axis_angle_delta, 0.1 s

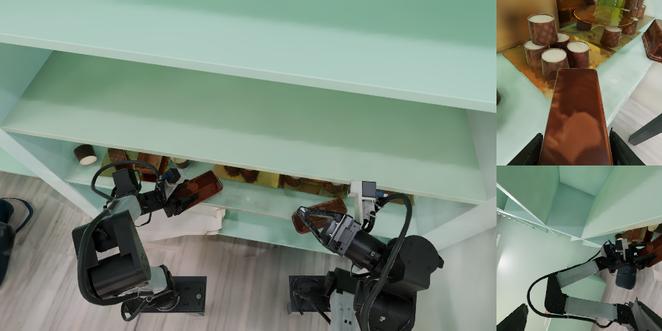R 108 -95 379, 56 83 0, 28 -19 -94, 91. L 288 179 84, 47 -79 -40, -85 -52 5, 56. Camera -84 20 917, 48 -2 -88, 0 -100 2

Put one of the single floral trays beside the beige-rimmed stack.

right position: 0.0 0.0 0.0; rotation: -0.17 -0.16 0.97 0.1; gripper: 9.2
left position: -0.3 3.5 -0.7; rotation: -0.59 -0.70 0.40 3.7; gripper: 5.5
